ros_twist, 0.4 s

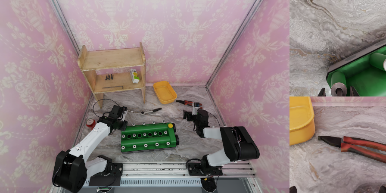R 380 -289 89, 90 3 -44, 2 -100 -2, 95. L 255 219 114, 40 -13 -91, -32 -95 0, 30. Camera -122 66 885, 63 0 -77, 0 -100 0

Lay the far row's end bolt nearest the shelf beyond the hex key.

right_twist: {linear: {x: 0.000, y: 0.000, z: 0.000}, angular: {x: 0.00, y: 0.00, z: 0.00}}
right_gripper: {position: 0.095}
left_twist: {linear: {x: -0.002, y: 0.000, z: -0.001}, angular: {x: 0.00, y: 0.01, z: -0.01}}
left_gripper: {position: 0.000}
